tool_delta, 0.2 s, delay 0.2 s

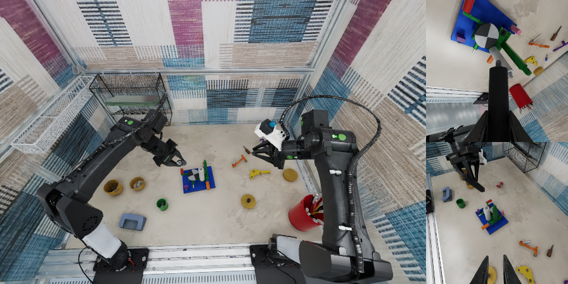R 140 445 313, -76 55 34, 42 2 91, 15. L -136 555 341, 55 84 -1, 62 -40 67, 23. Camera 794, -1 78 62, 100 1 0

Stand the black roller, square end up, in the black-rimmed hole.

R500500500500500500501 L524518531502480458477
